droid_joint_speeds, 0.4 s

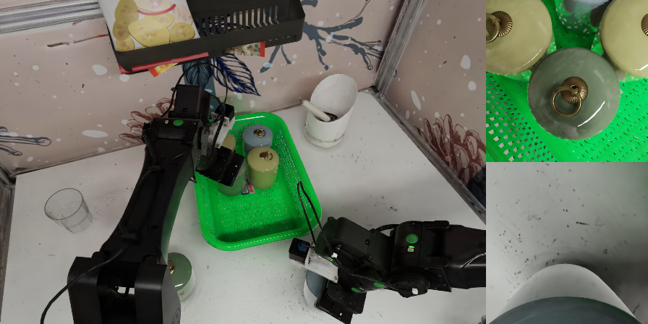R joints 49 83 49 -38 1 2, 204 -85 74, 21 21 -95, 73 -68 1, 79. L joints -24 131 126 -56 11 19, 499 50 150, 35 -34 -87, -71 -70 -1, 86. Camera 68 131 717, 58 -19 -79, -32 -95 0

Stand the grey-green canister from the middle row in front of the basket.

[0.01, 0.01, 0.00, 0.00, 0.00, 0.00, 0.27, 0.00, -0.03, -0.06, 0.04, 0.01, -0.01, 0.00]
